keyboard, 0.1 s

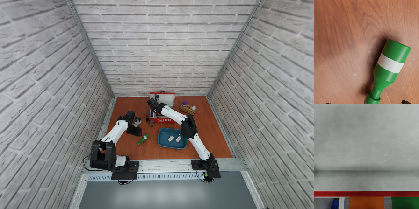R -1 780 607, 2 70 72, 100 0 -3, 23. L -162 815 345, 25 97 4, 92 -23 -32, 62. Camera 906, 0 77 63, 100 0 0

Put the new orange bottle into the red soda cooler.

R> f1 x23
